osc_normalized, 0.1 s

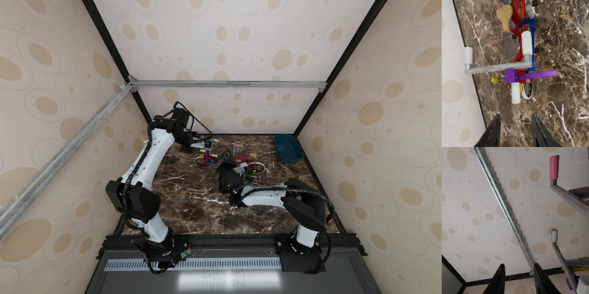R 351 24 276, 99 -7 11, 13 36 -92, 32. L 385 168 269, 33 -38 -87, -88 21 -42, 34. Camera -55 63 793, 65 -1 -76, -1 -100 1

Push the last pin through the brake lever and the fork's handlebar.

[0.016, -0.058, 0.024, 0.019, -0.004, -0.034, 0.29, 0.000, 0.000, 0.000, 0.000, 0.000, 0.000, 0.26]
